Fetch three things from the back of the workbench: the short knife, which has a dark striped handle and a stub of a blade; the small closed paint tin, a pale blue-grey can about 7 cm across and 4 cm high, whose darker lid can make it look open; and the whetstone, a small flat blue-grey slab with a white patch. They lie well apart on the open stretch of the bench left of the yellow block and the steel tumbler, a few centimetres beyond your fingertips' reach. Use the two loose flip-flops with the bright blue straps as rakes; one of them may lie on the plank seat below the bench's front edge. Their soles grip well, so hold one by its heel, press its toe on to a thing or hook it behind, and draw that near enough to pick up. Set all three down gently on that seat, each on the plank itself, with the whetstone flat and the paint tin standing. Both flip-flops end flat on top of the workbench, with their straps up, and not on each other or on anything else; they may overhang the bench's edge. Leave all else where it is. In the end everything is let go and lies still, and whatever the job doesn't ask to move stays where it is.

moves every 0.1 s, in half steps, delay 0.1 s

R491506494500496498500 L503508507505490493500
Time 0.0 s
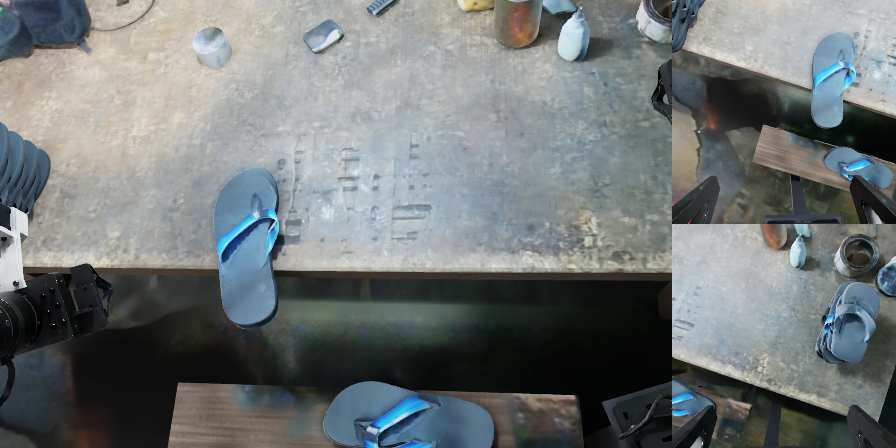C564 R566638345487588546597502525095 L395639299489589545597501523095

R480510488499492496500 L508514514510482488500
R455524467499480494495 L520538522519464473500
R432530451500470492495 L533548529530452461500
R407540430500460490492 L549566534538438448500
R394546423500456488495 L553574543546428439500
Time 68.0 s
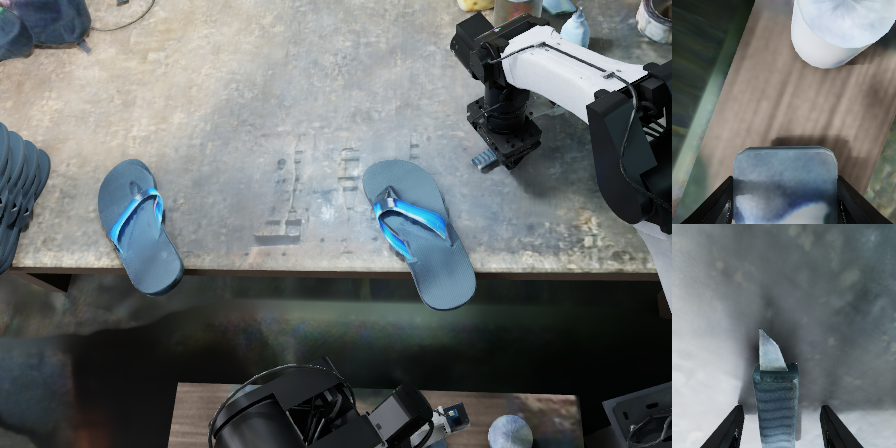C564 R523713374500600500545500411056 L485749270541591511531498405069

L535492507507508485490
L530490504504508489490
L524488501504508491490
L523490498501508492490
L521490498501508492490
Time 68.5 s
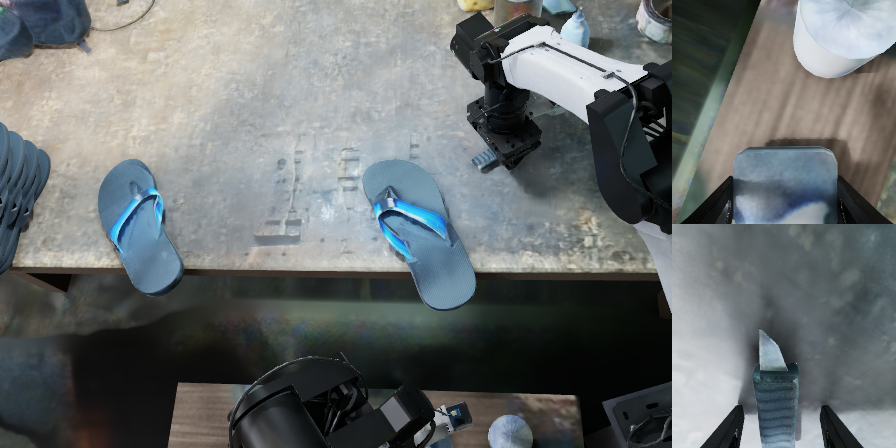C564 R523713374500600500545500411056 L487750271543589513530499405069

L521490498501508492490
L518490499501506492490
L514492501501504494490
L508494500
L504496501
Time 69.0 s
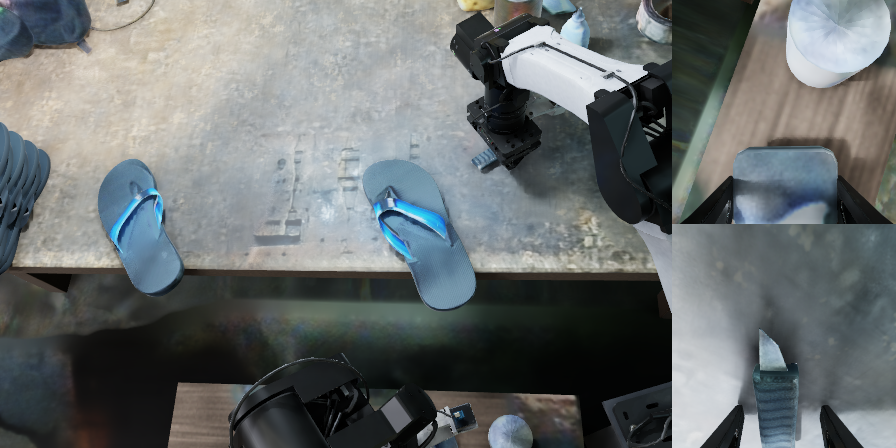C564 R523713374500600500545500411056 L489750271546588512527498404069

hold
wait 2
L500504502
L500510502
L500512502
L498520500
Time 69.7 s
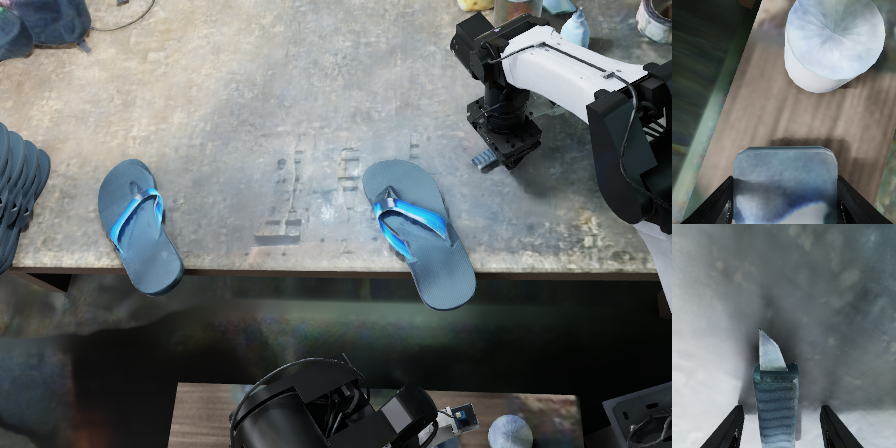C564 R523713374500600500545500411056 L490750271548587512527499404069

L496522499
L496518499
L496518499
L498518500
L496518499
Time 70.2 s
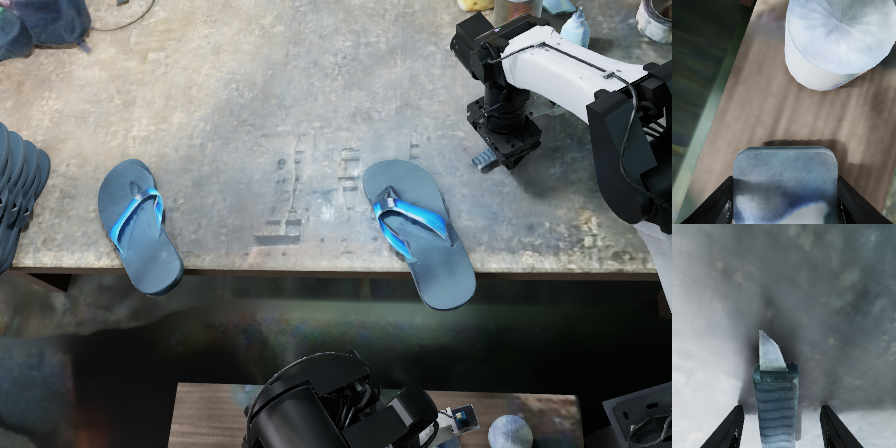C564 R523713374500600500545500411056 L490752271548587512527499404069

L496518499
L496520499
L496518499
L494520497
L494520497
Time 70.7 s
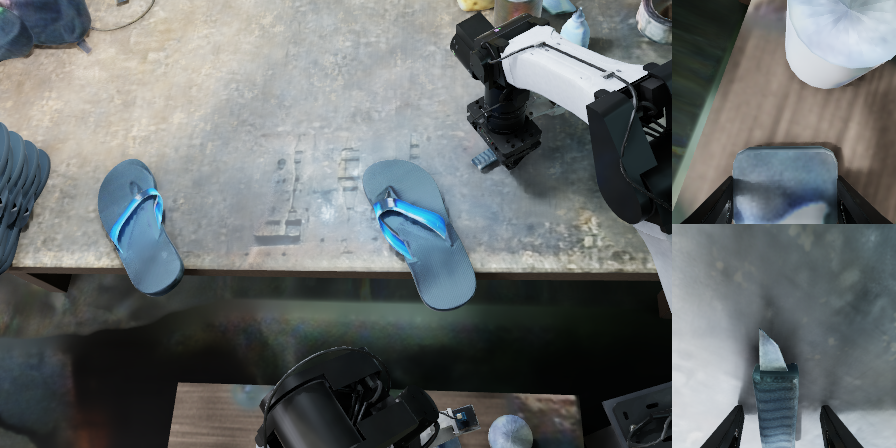C564 R523713374500600500545500411056 L490755271548587512527499404069

L496518497
L494512499
L489514494
L487514492497500506490
L485514491497500506490
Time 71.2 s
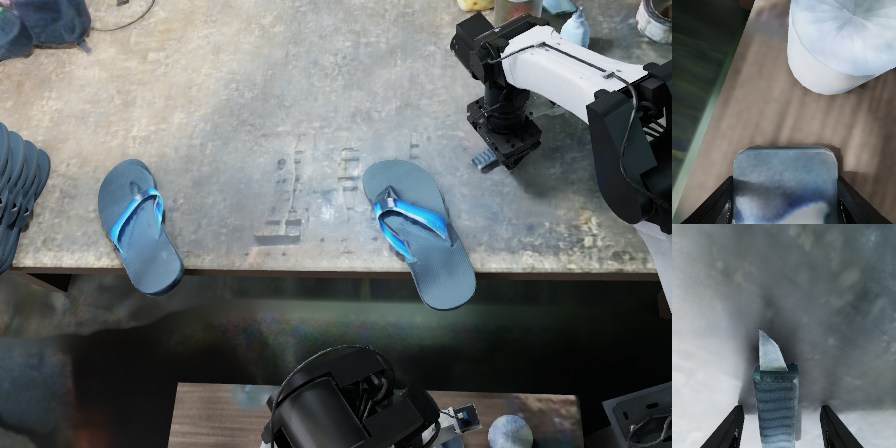C564 R523713374500600500545500411056 L492755272549586513527499404068

L485514493497500506490
L485514493497500507490
L483514491497500507490
L500500500500500500490
hold
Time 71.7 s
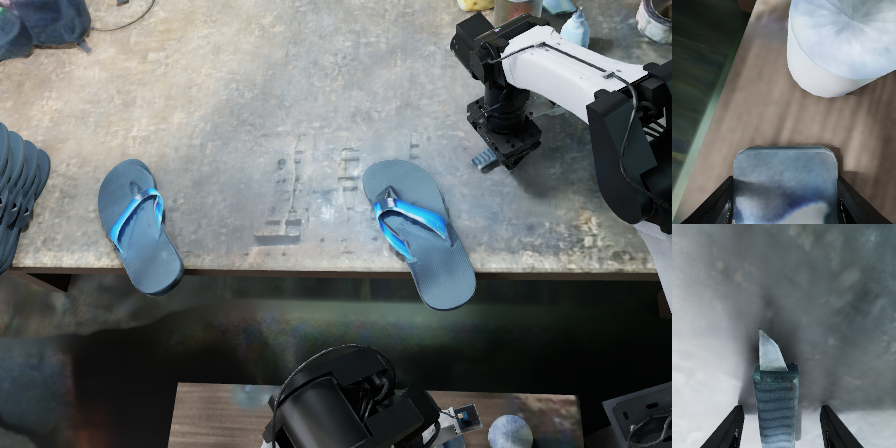C564 R523713374500600500545500411056 L492755272550585513526499404068

hold
hold
L500500500500500500524
L500500500500500500524
L500500500500500500522
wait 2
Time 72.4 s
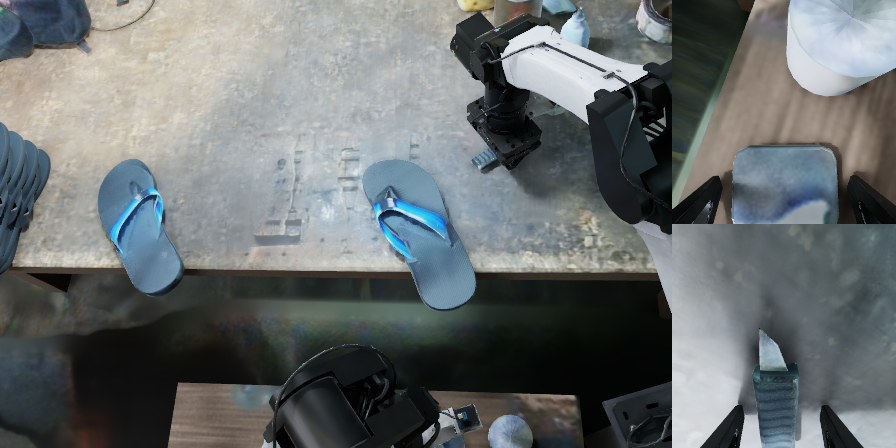C564 R523713374500600500545500411056 L492755272550586513526499404091

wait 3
L496494499500500502500
R500502500 L493488497
R500502500500500500460 L483468493497500506500
R500502500500500500460 L478446490497500506500
R500500500500500500463 L473416493497498506500
R502500498498500500477 L467402494495496505500
R503490496498500500477 L457396500495492507500
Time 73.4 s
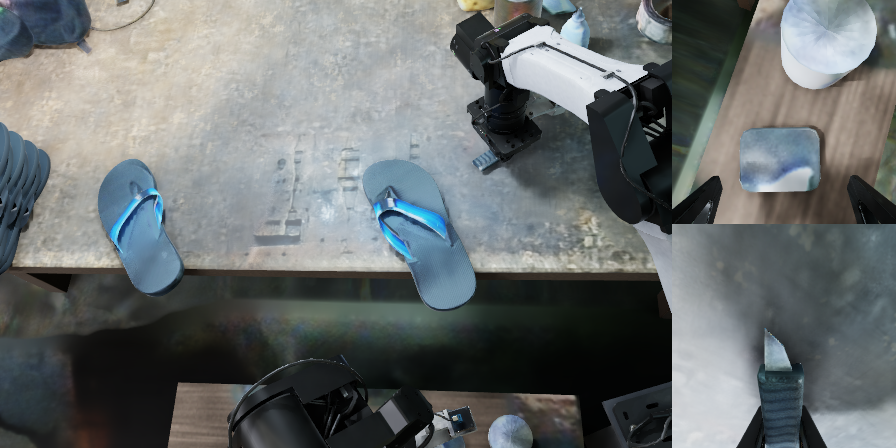C564 R523713374500600500545500411024 L489746270549586512526499403091

R503482494496500499477 L446398504492488511500
R503460493 L438408505490486512500
R504438491 L433416500487486516500
R503404493 L431420497487484516500
R506378489 L435416500487484516500
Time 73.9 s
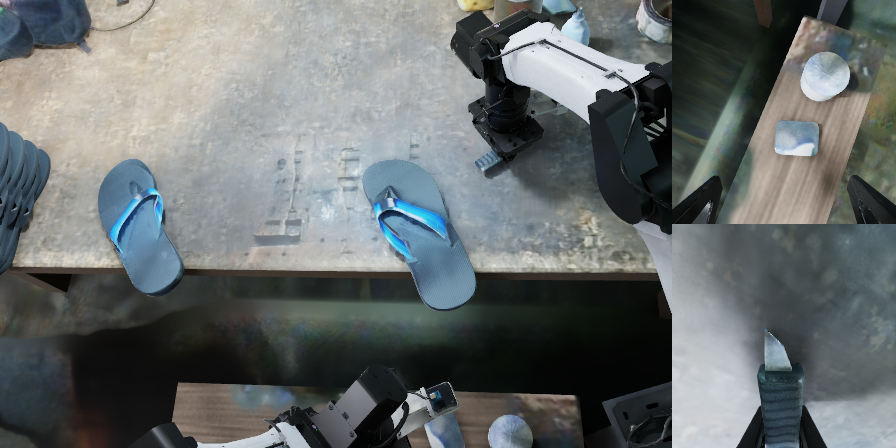C564 R524711373501600497545496411024 L484723275549585517534500406091

R502362460506498503490 L435404508487480514500
R497360430507494505490 L432398514488476512500
R470398390506484503490 L419392521488468512500
R438440364502476502490 L408388525486462512500
R412478351500470500490 L394390535486450510500
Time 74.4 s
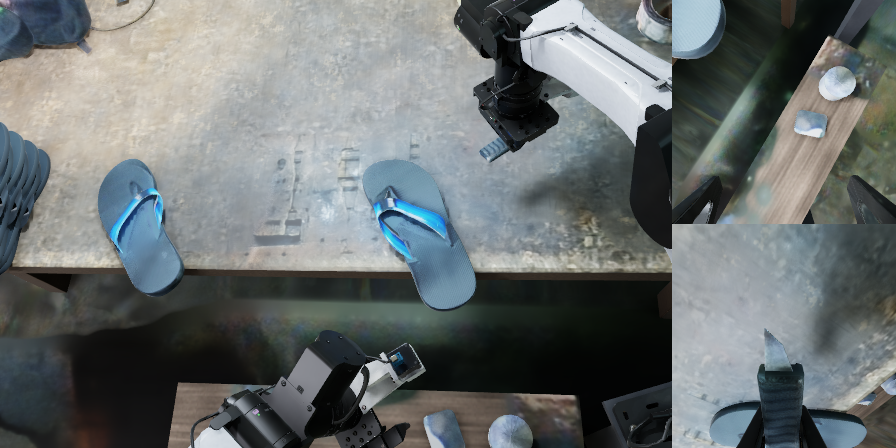C564 R523690362499600500549500413024 L474701282544586524549499413091

R407492356500470502490 L384394541486442508500
R409490367503474505490 L373408547486434508500
R410484373505476507490 L368418554486426508500
R408480373507476507490 L361428559488420508500
R407482368505474507490 L358438565488414508500
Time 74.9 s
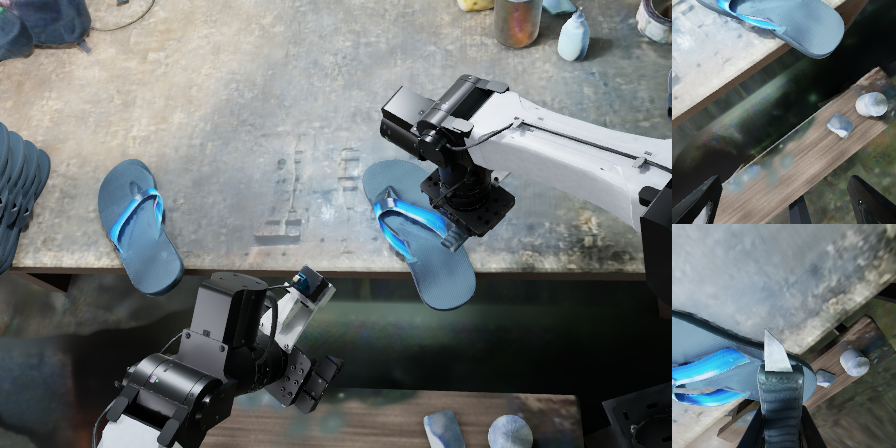C564 R505690331502600498569496428024 L452679296530588537580497440091

R409486367503474507490 L355444566486412508500
R411488367503476507490 L355444566489410506500
R409498369502476509490 L366446560491418506500
R402508370502474509490 L380450553493426505500
R397538379502474511490 L412460536495444505500
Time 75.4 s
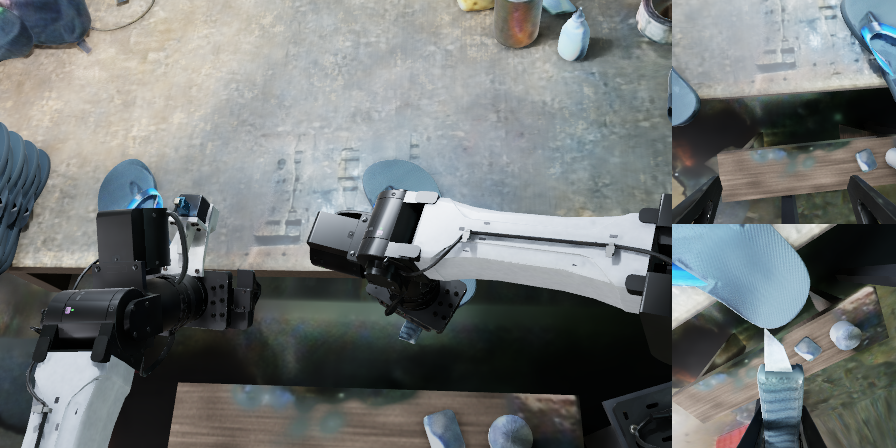C564 R488689302501600499584498446024 L426669312506591541599498489091

R398568385500474508490 L434470524497458504500
R412604406500476508490 L462480505499474504500
R417622421500478510490 L474486497499484504500
R432640442500482512490 L483488495499488504500
R447656455500484510490 L484488497502490502500
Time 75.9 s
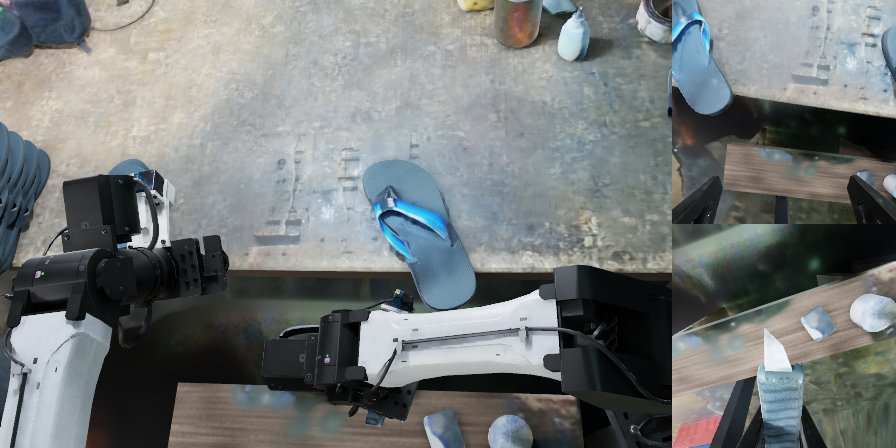C564 R473706280500600500593500464024 L418666317499592539600498507091

R458664464499486508490 L484486499502490502500
R460664466499486508490 L486486499502492502500
R463646471498486510490 L488488500502494502500
R468630474498488510490 L492494499
R477598481499490508490 L496498497
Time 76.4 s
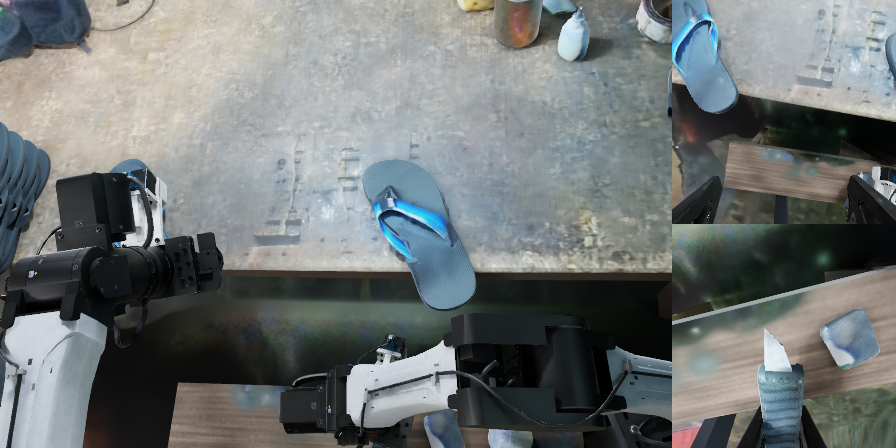C564 R470738274502600500596498471024 L416664317497592540599499510091

R480578486499494506490
R487552492499494504490
R489538492
R489522492
R491514492
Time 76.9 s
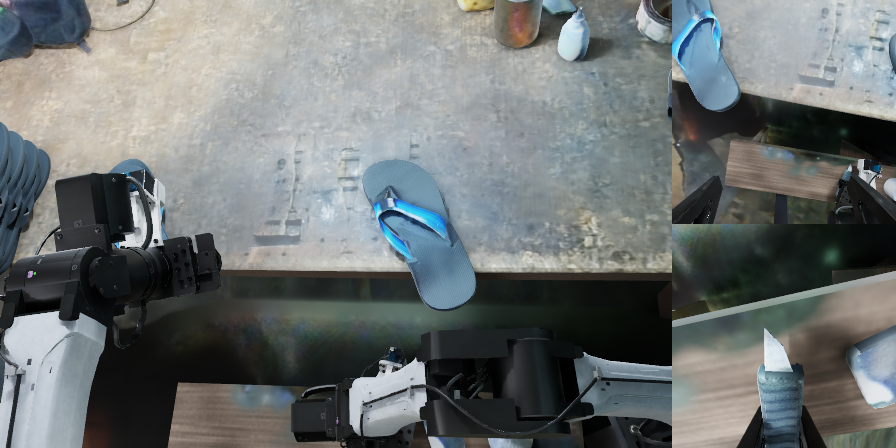C564 R469750273500600500596500473024 L416664317496592539599499511091

R496512491
R498512491
R498512491
R500512492
R499510494
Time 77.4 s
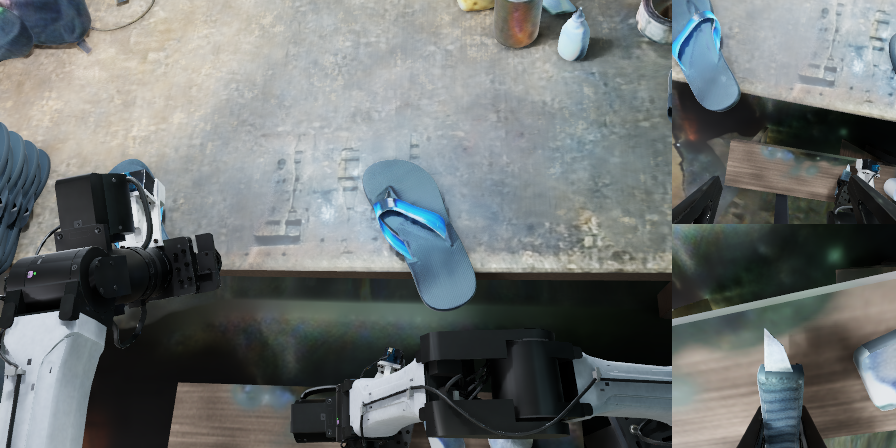C564 R469751273499600500597501474024 L416664317496592539599499511091

R497506495
R494500499
R492498499
R494496499
R496498499
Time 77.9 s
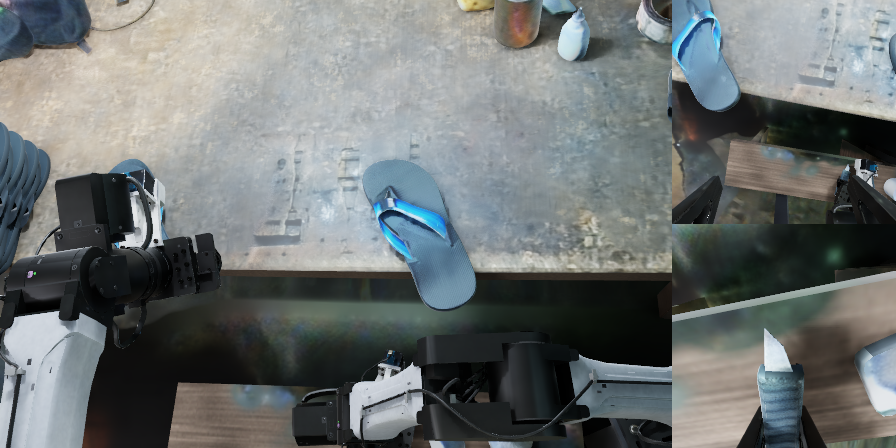C564 R469752272500600500597500475024 L416664317496592539599499511091

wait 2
R500506500
R500512500
R500514500
R502516500
R500516500
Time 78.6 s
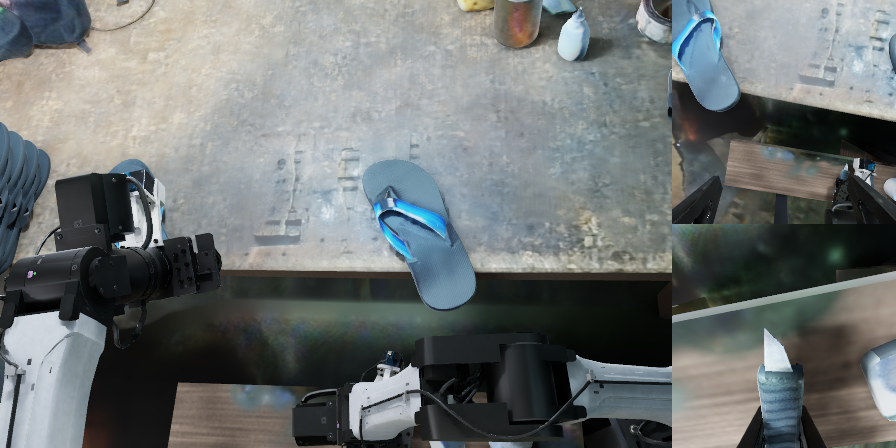C564 R469753272500600500597500475024 L416664317496592539599499511091

R498518500
R500520500
R500520500
R498518500
R498518500
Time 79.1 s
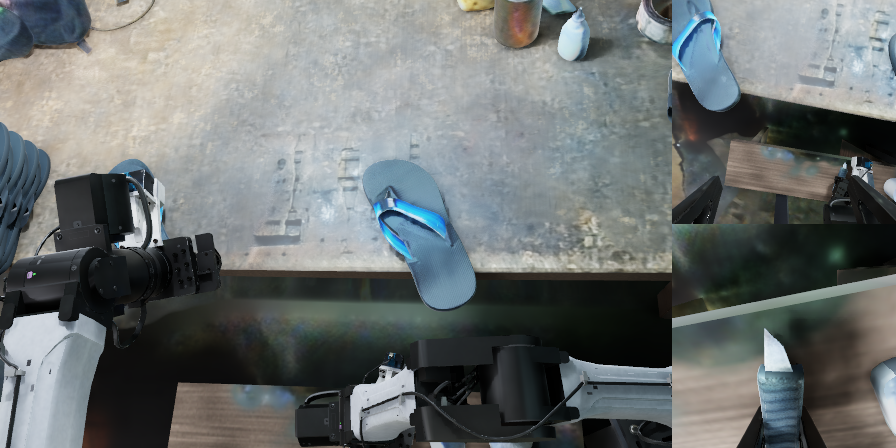C564 R469756272500600500597500475024 L416664317496592539599499511091

R500524500
R500500500
hold
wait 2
R500502500500500500524
R500500500500500500524
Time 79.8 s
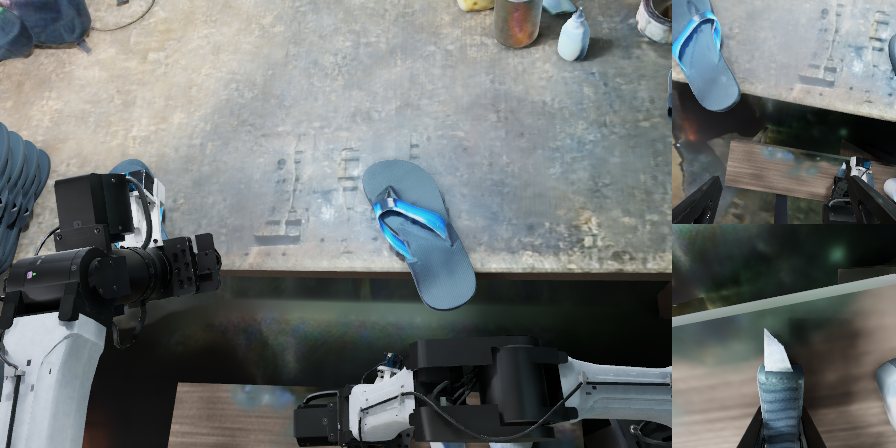C564 R468756272500600500597500475025 L416664317496592539599499511091

R500500500500500500521
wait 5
R504492501
R506484501500500498500
R510458500
R512434500501500496500
R518394501
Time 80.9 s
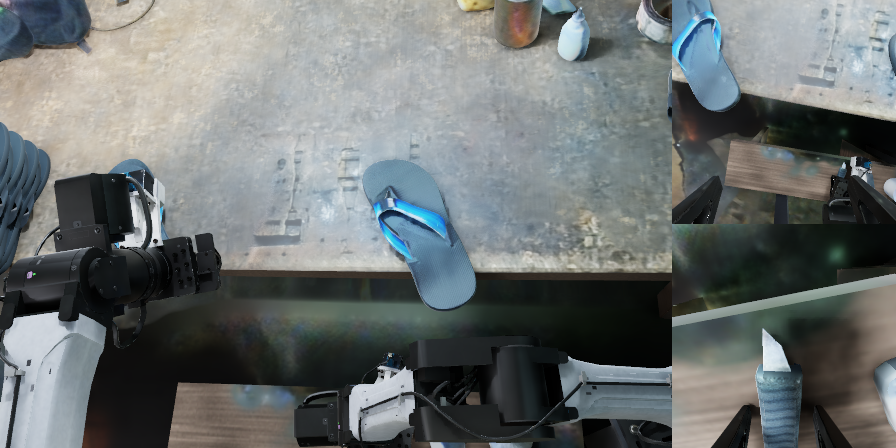C564 R469756272501600500597499475046 L416664317496592539599499511091

R520360502
R540350502
R558358503
R563396502501500496500
R553428502
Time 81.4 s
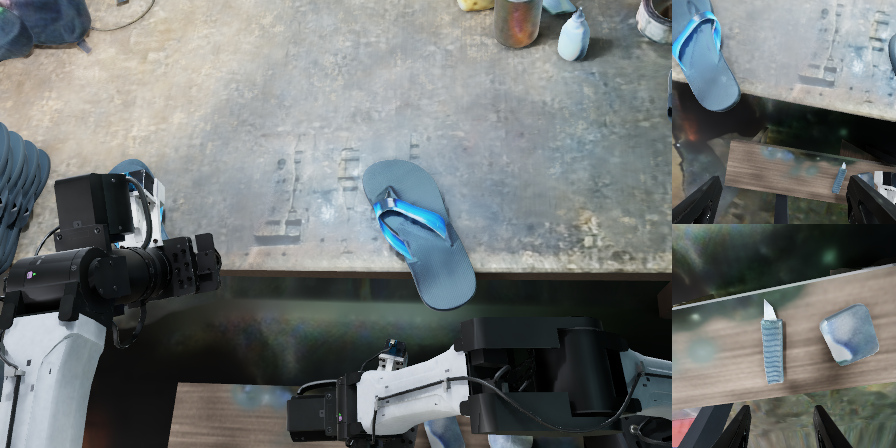C564 R472732272498600500597502475046 L416664317496592539599499511091

R534460502
R524478502
R518484501
R514484503
R512482502
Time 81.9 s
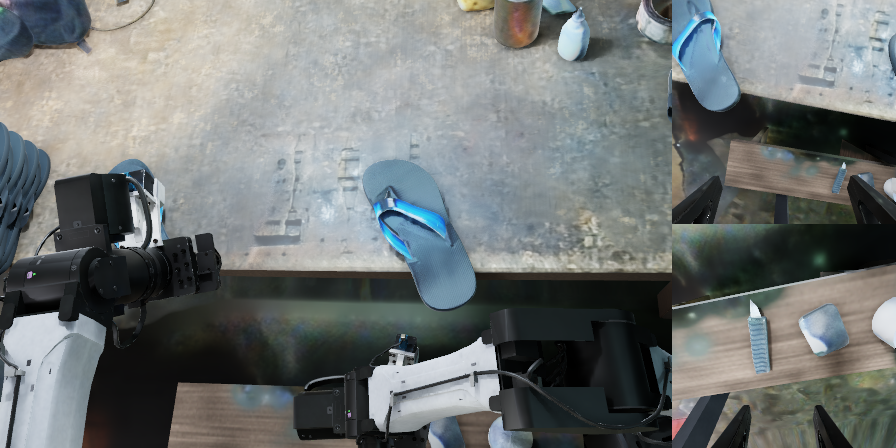C564 R476728272500600500597500475046 L416664317496592539599499511091

R510482502
R508484501
R504488501
R504494501
R502500500
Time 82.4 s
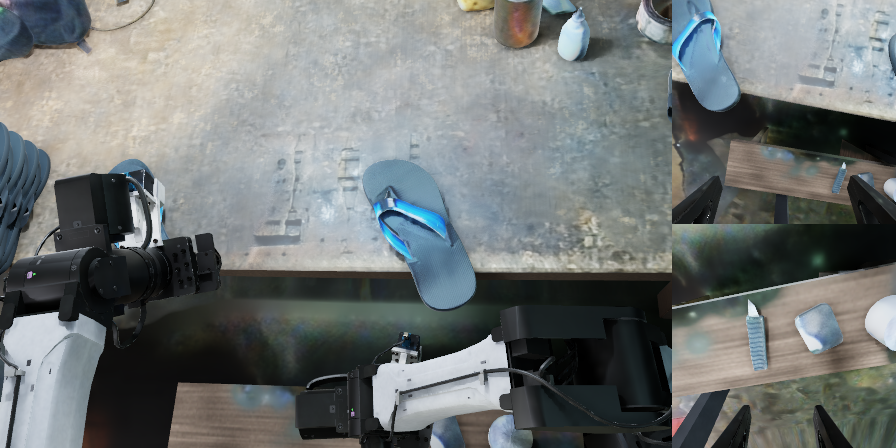C564 R477725272500600500597500475046 L416664317496592539599499511091

hold
hold
hold
hold
hold
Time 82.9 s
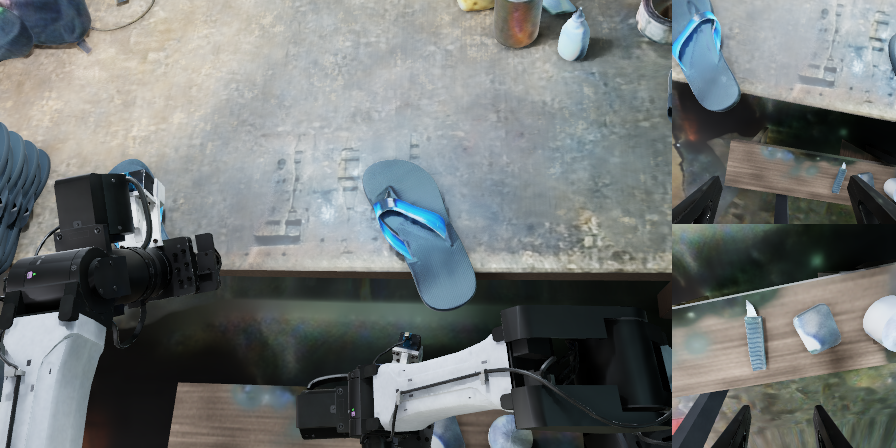C564 R478725272501600500597499475046 L416664317496592539599499511091

hold
hold
hold
hold
hold
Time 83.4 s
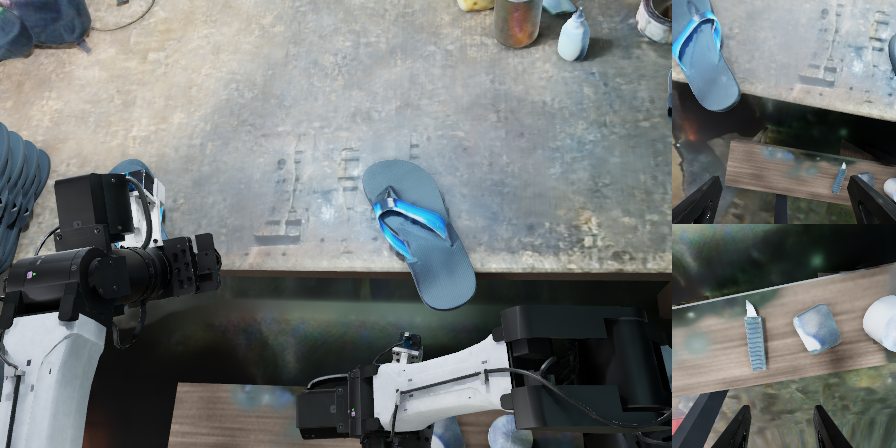C564 R478725272501600500597499476046 L416664317496592539599499511091

hold
hold
hold
hold
hold
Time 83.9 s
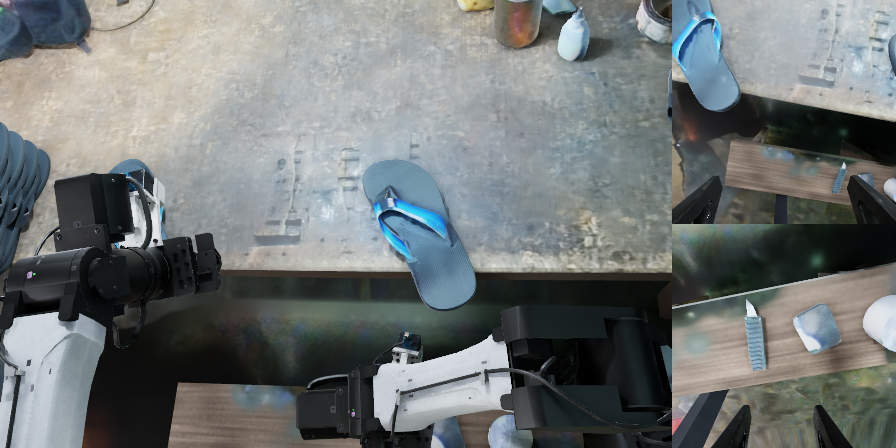C564 R478725272501600500597499476046 L416664317496592539599499511091

done
